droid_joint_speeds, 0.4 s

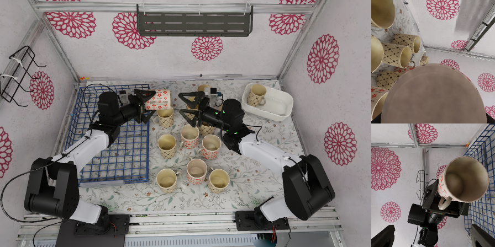R joints 29 87 52 33 -31 89, 359 -9 293, 50 86 -1, 0 -2 -100, 91. L joints -11 89 53 19 38 -87, 413 109 239, 61 -76 -23, 24 -10 97, 81. Camera -104 0 913, 52 -2 -85, -3 -100 1

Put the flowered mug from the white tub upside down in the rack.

[-0.04, -0.09, -0.09, -0.09, -0.25, -0.39, 0.00, 0.26, 0.13, 0.37, -0.72, 0.07, 0.61, 0.56]
